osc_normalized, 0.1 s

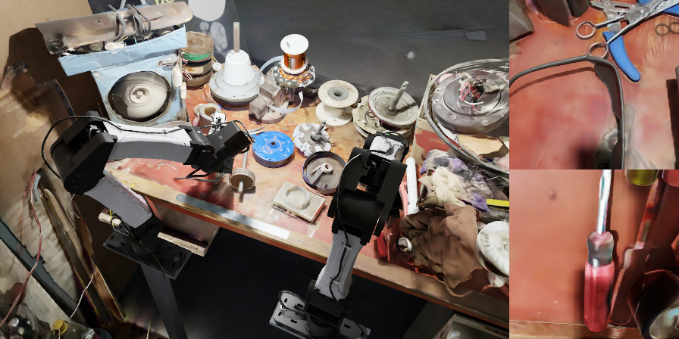R 277 -277 70, -9 -25 -96, 40 -90 20, 41. L 273 177 108, 62 32 -71, 35 -93 -12, 56. Camera -400 -253 999, 58 27 -77, 43 -90 0

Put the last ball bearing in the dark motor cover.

[0.000, 0.000, 0.000, 0.000, 0.000, 0.000, 0.09, -0.019, 0.042, 0.001, 0.001, -0.013, 0.030, -0.22]
